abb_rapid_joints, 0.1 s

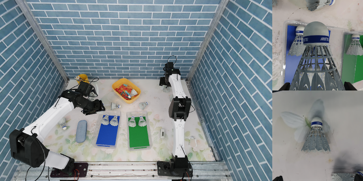R joints 0 144 146 -67 10 11, 577 -336 116, 40 -17 -90, -24 -97 7, 85. L joints -19 86 77 -61 16 -29, 297 153 181, 23 -37 -90, 8 -92 39, 61. Camera -121 -67 881, 64 -1 -77, 0 -100 1
T_ROB_R: MoveAbsJ [0.5,144.3,145.6,-66.9,10.1,10.6], vmax, fine, tool0;
T_ROB_R: g_MoveTo 84.9;
T_ROB_L: MoveAbsJ [-19.1,85.9,77.1,-61.2,16.3,-29.2], vmax, fine, tool0;
T_ROB_L: g_MoveTo 60.6;

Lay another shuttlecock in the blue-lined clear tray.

T_ROB_R: g_MoveTo 85.1;
T_ROB_L: MoveAbsJ [-29.3,71.8,62.1,-53.4,17.7,-48.9], vmax, fine, tool0;
T_ROB_L: g_MoveTo 59.3;
